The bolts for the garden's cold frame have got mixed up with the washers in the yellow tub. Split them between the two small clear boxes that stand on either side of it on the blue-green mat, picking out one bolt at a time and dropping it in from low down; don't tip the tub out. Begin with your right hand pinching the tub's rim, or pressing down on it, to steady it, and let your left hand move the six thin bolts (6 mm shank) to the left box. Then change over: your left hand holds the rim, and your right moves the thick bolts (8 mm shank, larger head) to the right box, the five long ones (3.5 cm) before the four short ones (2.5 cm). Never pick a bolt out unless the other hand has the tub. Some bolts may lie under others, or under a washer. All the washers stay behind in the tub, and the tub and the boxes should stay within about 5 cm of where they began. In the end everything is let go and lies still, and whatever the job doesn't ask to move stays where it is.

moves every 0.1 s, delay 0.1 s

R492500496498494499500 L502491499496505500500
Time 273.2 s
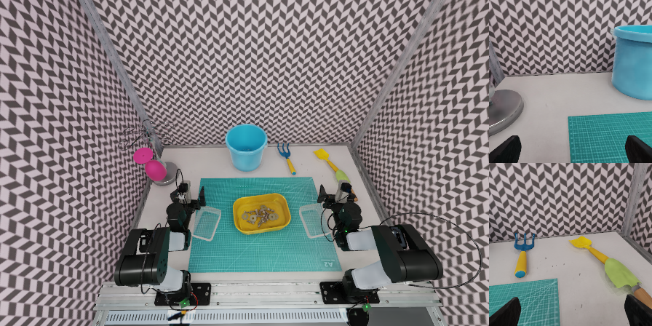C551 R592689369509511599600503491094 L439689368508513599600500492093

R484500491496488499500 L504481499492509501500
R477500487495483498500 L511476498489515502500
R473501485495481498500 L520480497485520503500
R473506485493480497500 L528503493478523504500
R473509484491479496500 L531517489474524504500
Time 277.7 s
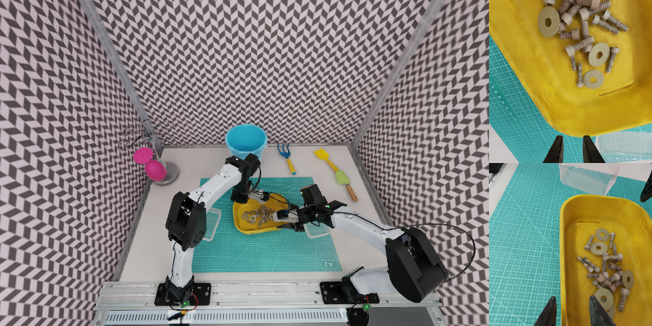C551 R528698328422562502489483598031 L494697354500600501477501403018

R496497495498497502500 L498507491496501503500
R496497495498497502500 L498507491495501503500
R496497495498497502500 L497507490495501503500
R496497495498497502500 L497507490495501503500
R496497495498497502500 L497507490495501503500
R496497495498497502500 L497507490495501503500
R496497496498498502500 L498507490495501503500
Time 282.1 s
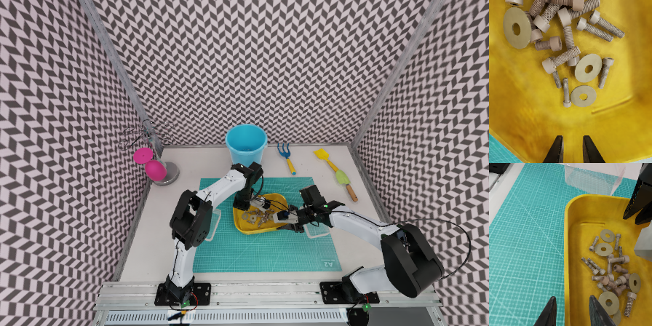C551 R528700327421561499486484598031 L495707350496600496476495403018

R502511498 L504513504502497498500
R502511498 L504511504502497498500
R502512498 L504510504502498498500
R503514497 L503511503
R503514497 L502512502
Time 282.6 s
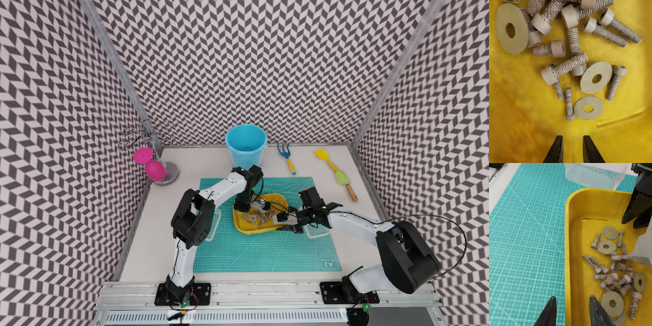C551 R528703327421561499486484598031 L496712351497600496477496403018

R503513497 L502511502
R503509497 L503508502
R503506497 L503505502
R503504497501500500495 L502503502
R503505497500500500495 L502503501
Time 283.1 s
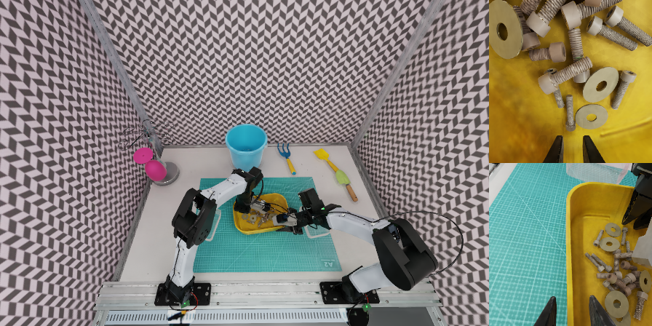C551 R528705327421561499486484598030 L496715351497600497477496403018

R503505497500500500492 L501503501
R503505497500500500493 L501502501
R503505497500500500495 L501502500
R503505497 L501502500
R503504497 L501502500
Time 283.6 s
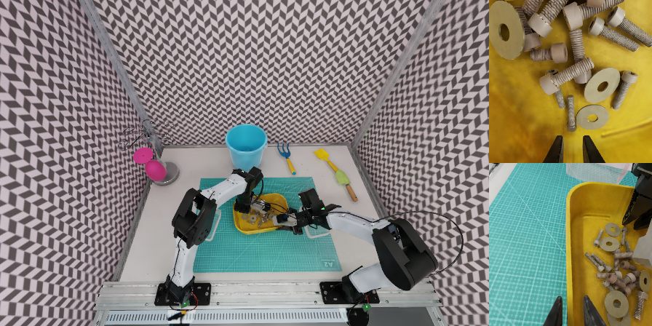C551 R528706327421561499486484598020 L496715351497600497477497403018

R502502498 L501502500
L501502500
R500500500501500500495 L501502501
R500500499500500500495 L502501501
R500500499500500500492 L502501501
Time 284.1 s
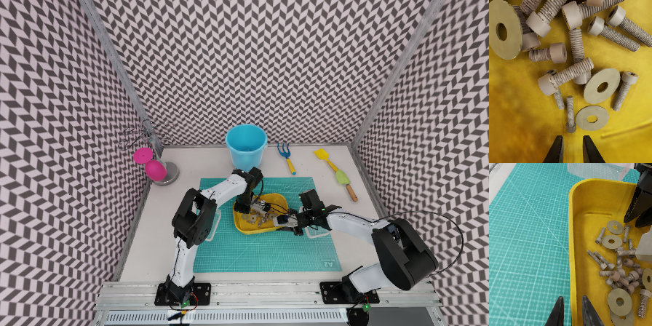C551 R529707327421561499486484598017 L496715351497600497477496403018

R500500499500500500493
R501501499500500500494
R501501498499500500495
R501501498499500499495
R501502498499500499495
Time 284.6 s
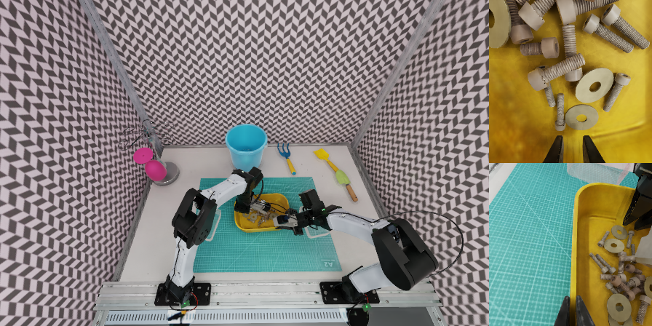C551 R528706327420560499486483597007 L496715351498600497478497403018

R501501498499500499495
R501501498499500499495
R501501498499500499506
R501502498
R501501498
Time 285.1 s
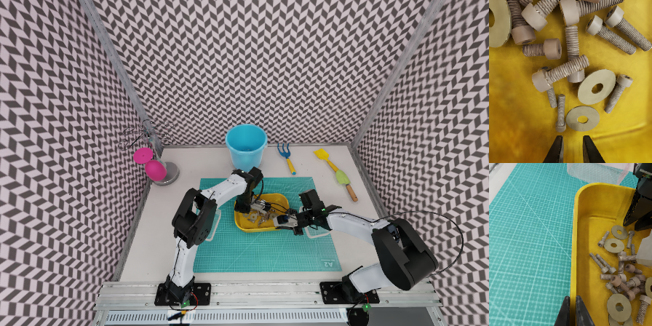C551 R528706327420560499486483597007 L496715352498600498478497402018

R501501498
R501502498
R501501498
R501501498
R501501498
R501501498
R501501498
R501501498
R501502498
R501501499
R501501498
R501501498
R501501498 L500501502
R501501498 L501503505
R501501498 L503504508
R501501498 L504503511
R501501499 L504503511
L502507509
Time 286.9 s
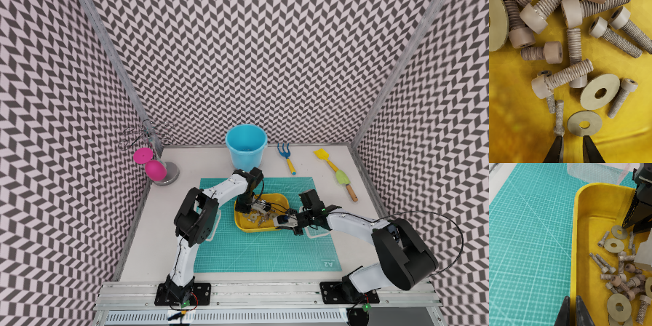C551 R528706327420560499486483597007 L497717352498600496478496402018

L501510507
L501512507
L500513506
L500514506
L500514506
L500514506
L500515506500500500495
L500514506500500500495
L500514505500500500493
L499514504500500500494
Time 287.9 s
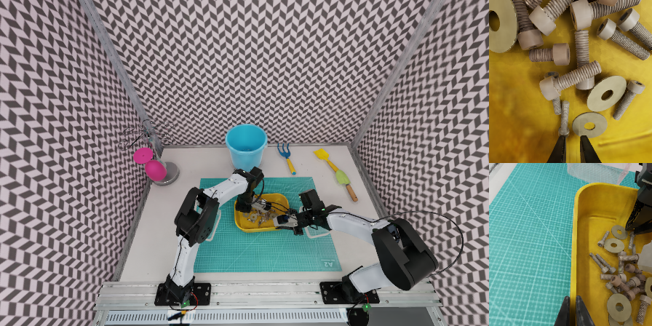C551 R528706327420560499486483597007 L497717353498600497479497402012

L499514503499500500495
L499514501499500501495
L498514500498500501495
L498514499
L498514498
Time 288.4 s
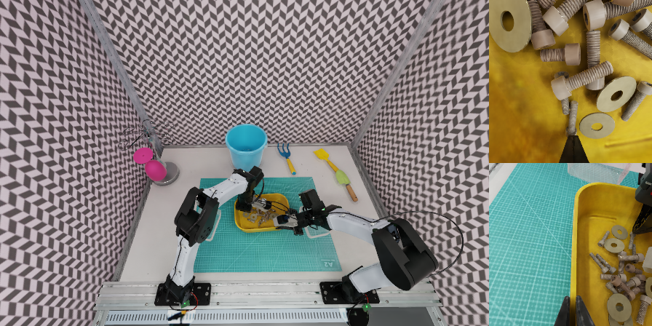C551 R528706327420560499486483598007 L498717354499600499479499402000

L498514498
L498501499497500501506
L498488499
L498473499
L498459499498500499500
L498453500
L490450498499499497500
L482446495500499497500
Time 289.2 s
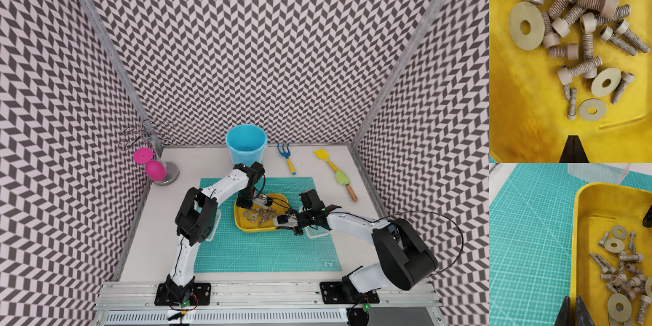C551 R528706327420560499486483598007 L498710354499600496479496402000

L478444494501499496500
L468450494502498495500
L461460493502499495500
L456471490501499496500
L454481487500500497500
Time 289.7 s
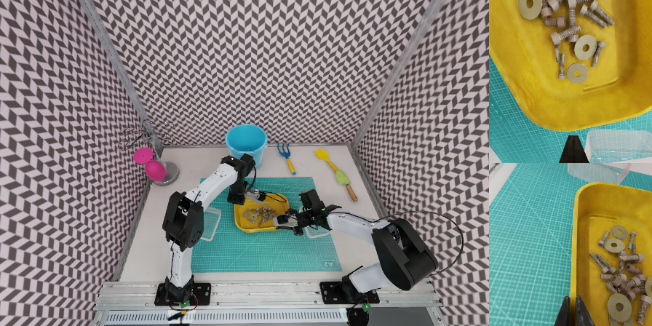C551 R528706327420561499486483598007 L489697352502600495482495402000

L455486488501501496500
L457487489502502495500
L458487492504502495500
L459488494505502494500
L460490494505502495500
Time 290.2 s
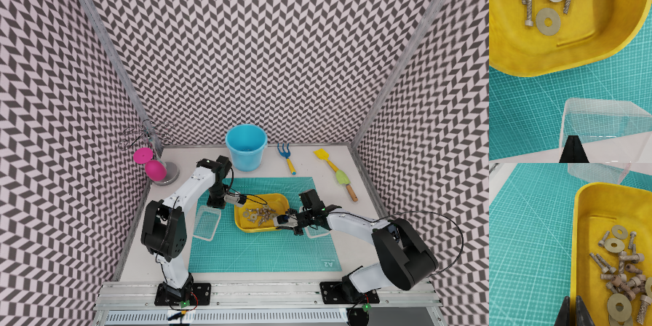C551 R528706327420561499486483598007 L470696346504600491485492402000

L464501495504502495500
L469512496504502495500
L474518497504503495500
L484520501506503495500
L493516506508502495500
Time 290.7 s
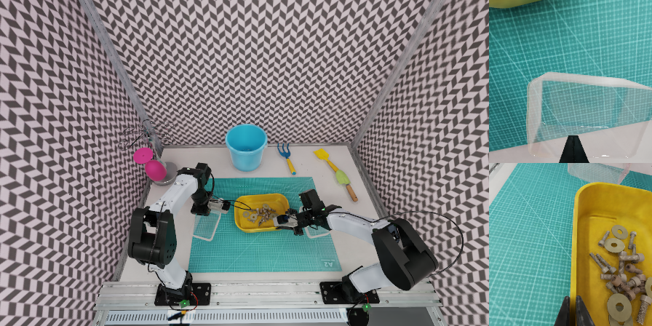C551 R528706327420561499486483598007 L456703341508599488486489402000

L499513509508502496500
L501509511508501496500
L500506511507501497500
L500505508505501497500
L499505506504500498500
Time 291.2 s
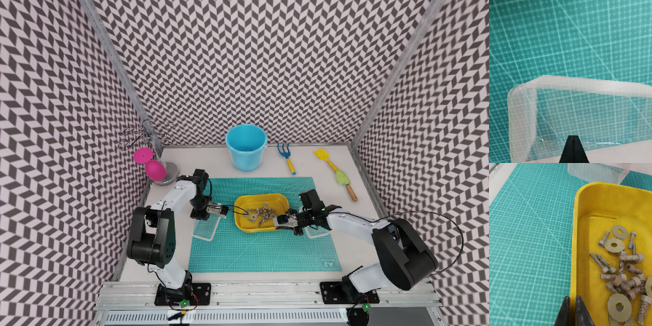C551 R528706327420561499486483598007 L455711341511599491484493401000

L498506505503500498500
L498507504
L498507504
L498507504
L498504504
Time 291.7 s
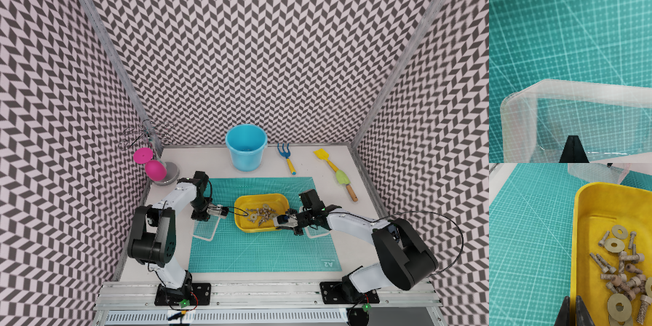C551 R528706327420561499486483598007 L455714342512599493484495401000

L498501504
L498499503
L498498502
L497498501
L497498501
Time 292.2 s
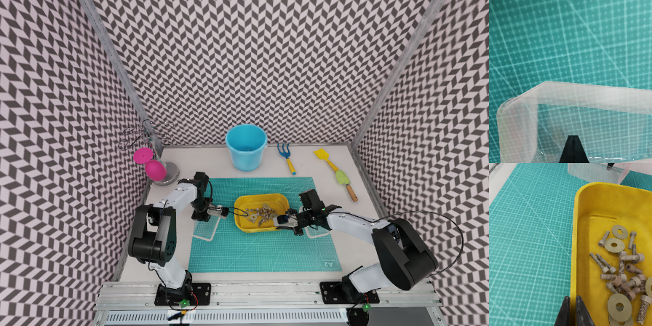C551 R528706327420561499486483598007 L455715342512599494484496401000

L497498502
L498498502
L498498502
L498498502
L498498502
L498498501
L498498501
L498498501
L499498501
L499498501
L499498501
L499498501
L499479501501500501500
L499461501
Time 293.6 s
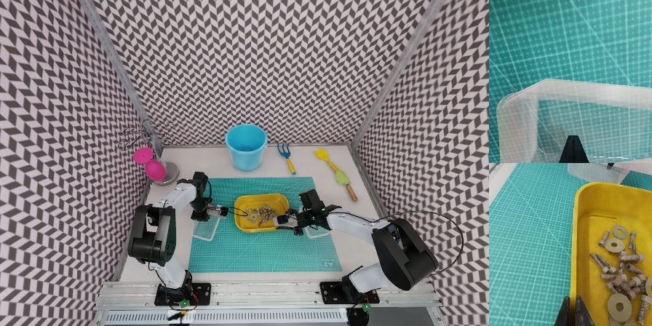C551 R528706327420561499486483598007 L455715342512599494484496401000

L507441503502502502500
L513429504503504504500
L525443502501504505500
L533463498499503506500
L534480496497501507500
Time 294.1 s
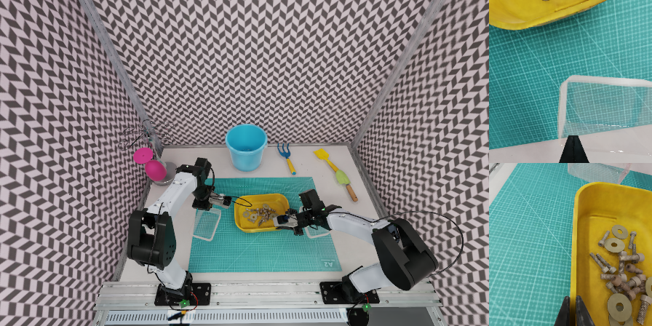C551 R528706327420561499486483598007 L461696347512599498479501402000

L535492500496500507500
L535496506498499507500
L537497509500498507500
L538497510501498507519
L539496511502499507519
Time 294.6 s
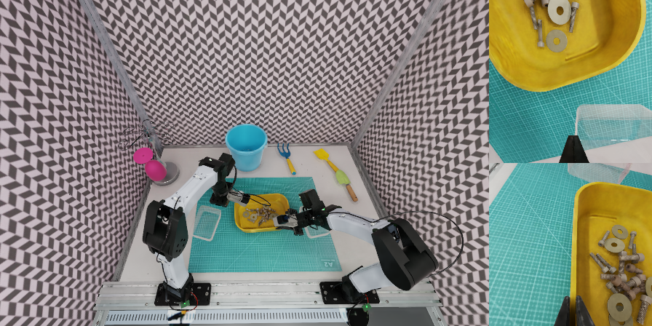C551 R528706327420561499486483598007 L478694349508600495474497404003

L538497511502499507513
L535506510502499507500
L531516509502499507500
L527522507502499507500
L518527507502499505500
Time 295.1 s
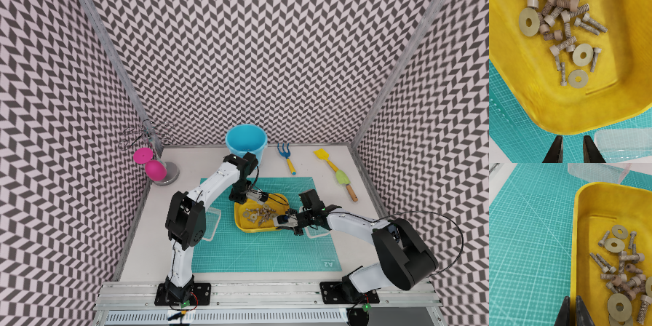C551 R528706327420561499486483598007 L495697352502600494471495405019

L511526509504499503500
L506524509505499502500
L503524507504499503500
L503520506504499503500
L503517505504499502500
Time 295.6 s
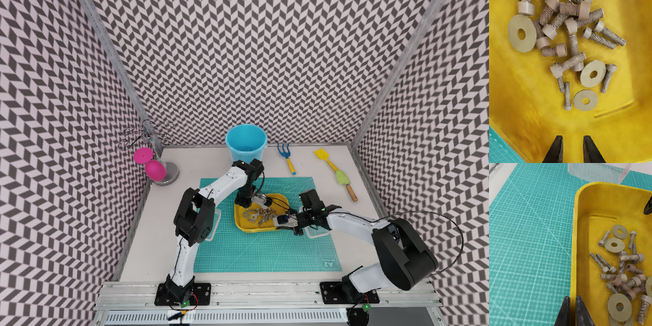C551 R528706327420561499486483598007 L498707354500600494470494405019

L502514504503499502500
L502513503503499502500
L502512503503499502500
L501513502502499502500
L501513502502499503500
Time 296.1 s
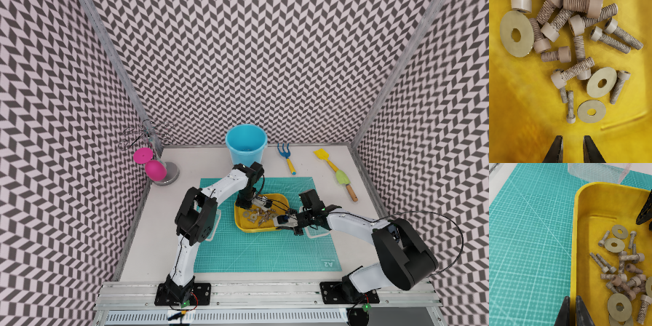C551 R528706327420561499486483598007 L498712354500600495471496404019

L501513502502499503500
L501510502502499503500
L500506501502500503500
L500504501502500502500
L500503501502500502500
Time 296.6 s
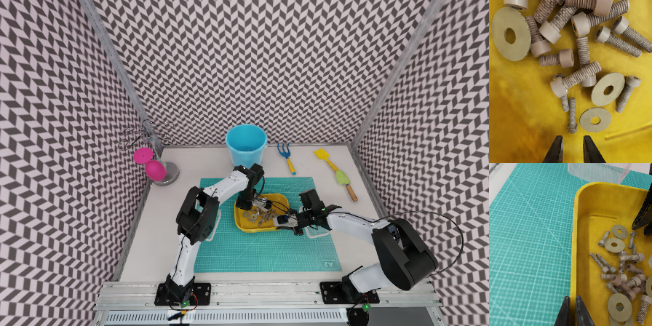C551 R528706327420561499486483598007 L499714354500600495471496404019

L500503501502500503500
L500501501502500502500
L500501501502500503500
L500501501502500502500
L500501501502500503500
L500501501502500503500
L500501501502500503500
L500501501502500502500
L500501501502500502500
hold
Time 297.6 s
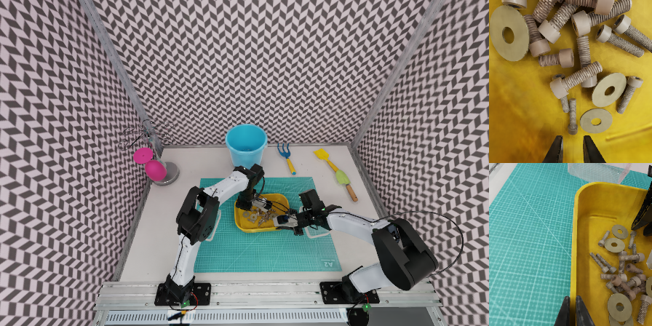C551 R528706327420561499486483598007 L499715354500600496471496404019

hold
hold
hold
hold
hold
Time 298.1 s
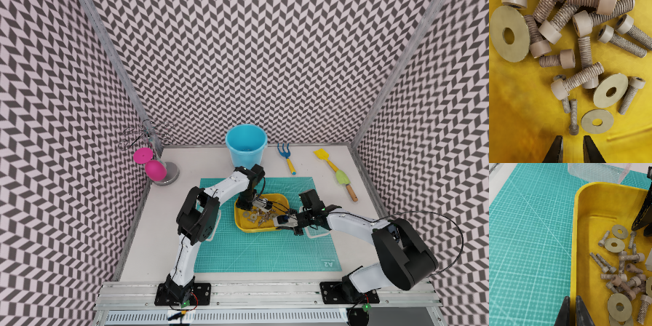C551 R528706327420561499486483598007 L499715355499600497471497404019

hold
hold
L500504499
L500507499
L500510499
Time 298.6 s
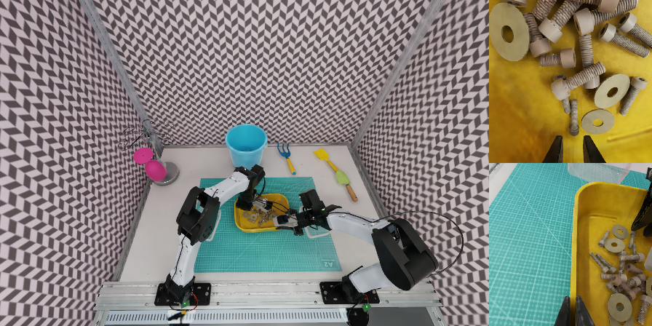C551 R528706327420561499486483598007 L498716354498600497471497404019

L501511500
L501511501
L501512501
L502509501
L501509501
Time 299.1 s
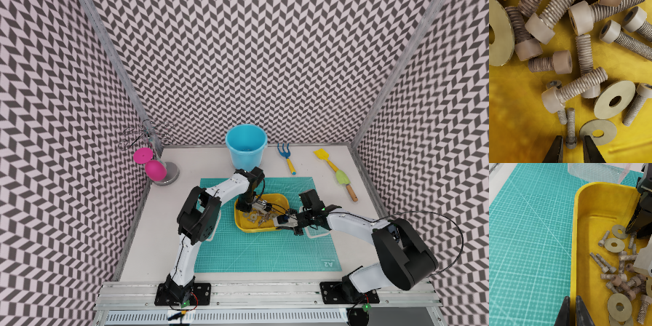C551 R528706327420561499486483598007 L498718354498600497471497404019

L501509500
L501509500
L501509500500500500495
L501509500500500500495
L501509501500500500492
L501509502500500500493
L502509503501500500495
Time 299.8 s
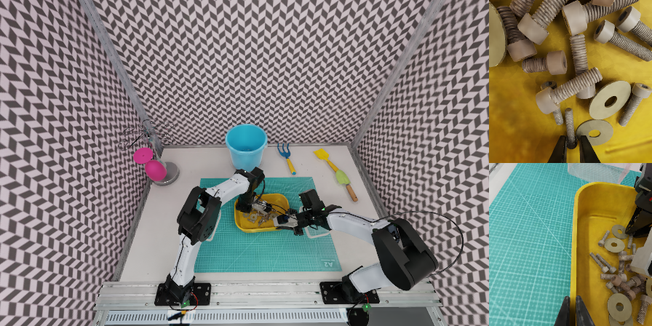C551 R528706327420561499486483598007 L498719353497600497471496404011

L501509502500500500495
L501509502500500500495
L501509502500500500495
L501496502500500500506
L501482502
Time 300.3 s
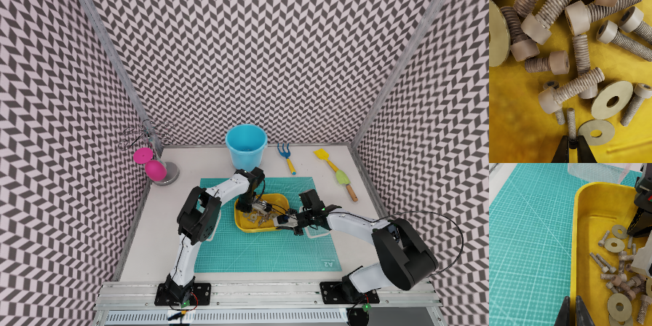C551 R528706327420561499486483598007 L498719354498600497471496404008

L501461502500499499500
L502441502500499497500
L490430497499498496500
L476426489498498496500
L476445485497498496500
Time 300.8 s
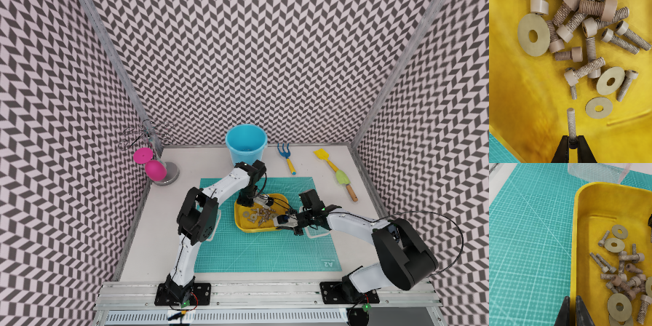C551 R528706327420561499486483598007 L499707356499600498472498404009

L482463489498499496500
L493480493499501497500
L498488494499502497500
L499488494499501497500
L499488494499501497500
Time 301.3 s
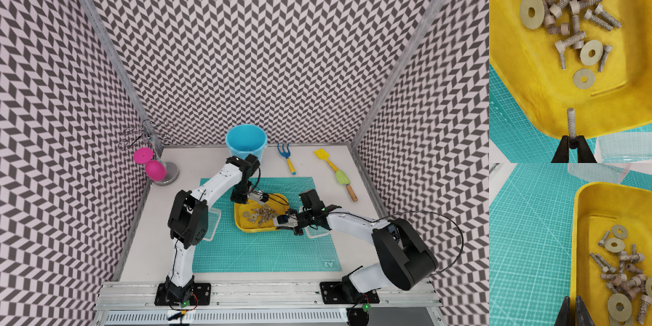C551 R528706327420561499486483598007 L493699354499600497475497403009

L499487495499501497500
L499487495499501497500
L499487495499501497500
L499487495499501497500
L499487495499501497500
L500487496500501497500
L500488498501501497500
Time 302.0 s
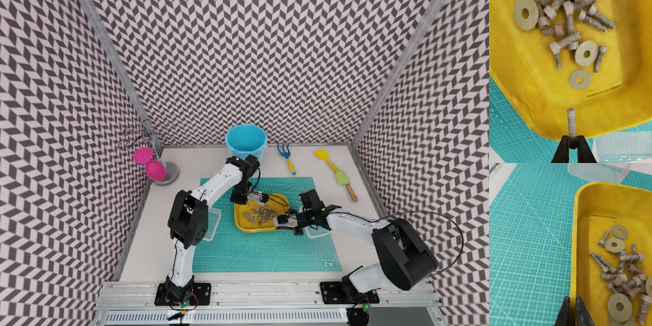C551 R528706327420561499486483598007 L493699353500600495474495404009

L501489500502501498500
L500493501
L500494501
L500495502
L500495502
L500495502
L500495502
L500495502
L500495502
L501495502
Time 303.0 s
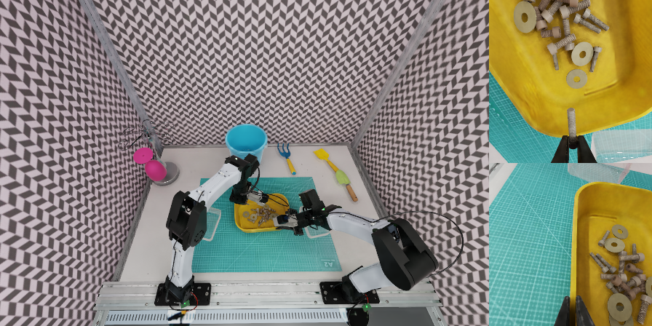C551 R528706327420561499486483598007 L493697352501600495473495404009

L501496501
L501498501
L501498502
L500498502
L501498502
L501498502
L501498501
L501498502
L501498502
L501498502
L501498502
L492493499500499499500
L483487496
L469488491500499498500
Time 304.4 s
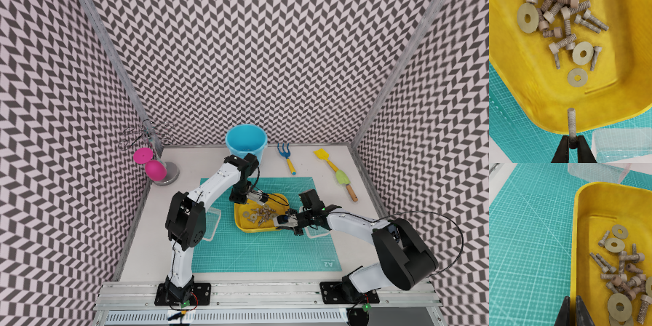C551 R528706327421561499486483598007 L493696352502600496473497404009

L459494485498499498500
L460502483497499498500
L463506486498500498500
L465508488498501497500
L466508488499501497500
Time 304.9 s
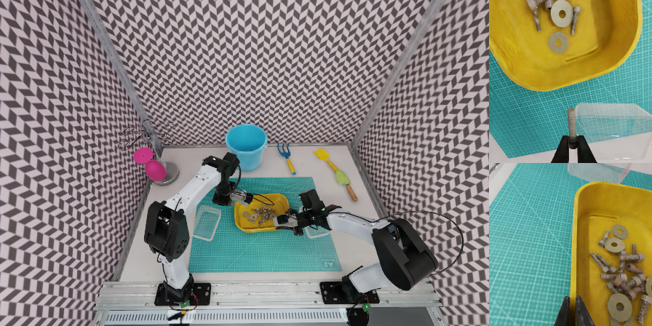C551 R528706327421561499486483598007 L477691347504600496477497403009

L464508489499501497500
L463509488499501497500
L465510488499502497500
L469521490499502497500
L475532491499502497500
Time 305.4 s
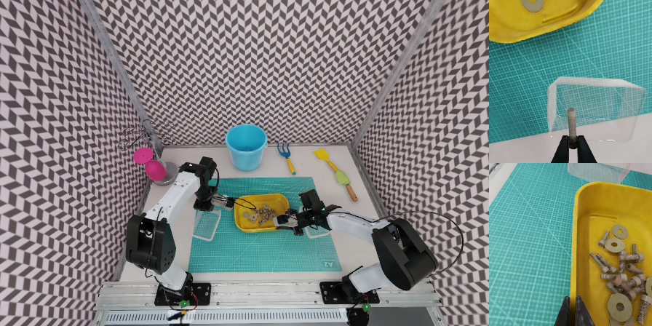C551 R528706327421561499486483598007 L460692342507600496479497402009

L480537493499502497500
L489538498499502497500
L497533503501502496500
L502530504502502497500
L502529503
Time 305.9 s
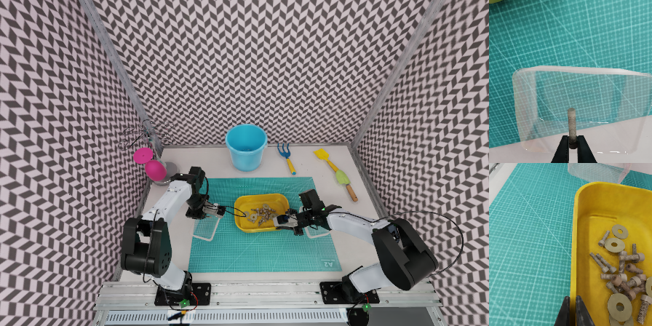C551 R528706327421561499486483598007 L453703339510599494479496402009

L502526502499500498500
L501523502
L501523500
L501524498497500499500
L501524496496500499500
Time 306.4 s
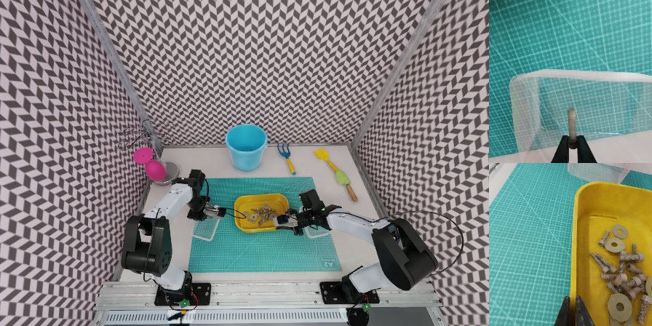C551 R528706327421561499486483598007 L454708340511599497478500402009

L500524496496500499500
L500523496496500500500
L500520496496499500500
L500517496496499500500
L500515495496499500500
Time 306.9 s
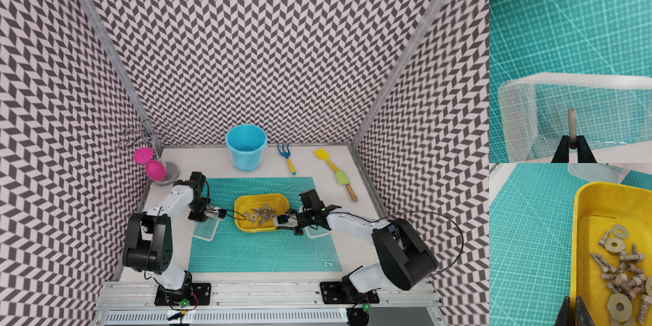C551 R528706327421561499486483598007 L454711341512599498478500402009

L500515494496500500500
L500515493495499500500
L500515493495499500500
L500514493495499500500
L500514493495500500500
L500514493495500500500
L500514494495499500500
L500514493495499500500
L500514494495499500500
L500514493495499500500
L500514493495500500500
L500514493495500500500
L500514493495499500500
L500514493495499500500
L500514493495499500500
L500514493495500500500
L500514493495500500500
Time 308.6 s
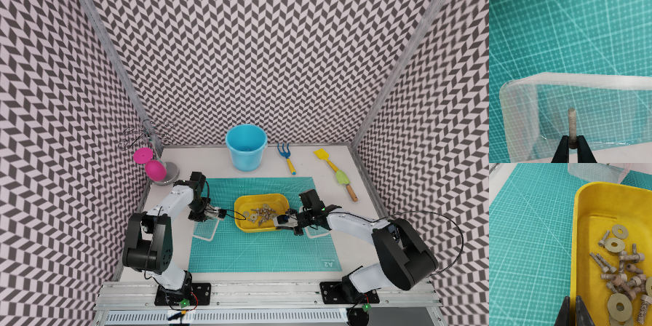C551 R529706327421561499486483598007 L454711341512599498478501402009

L500512494496500500500
L500510496497499500500
L500509496
L500509496497499500500
L500509496497500500514
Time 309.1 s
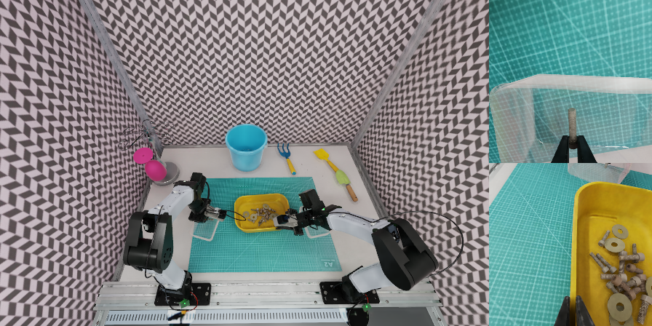C551 R529706327421561499486483598007 L454712340512599497478499402009

L500509496497500500507
L500509496497500500500
L500509496497499500500
L500509496497499500500
L500508496
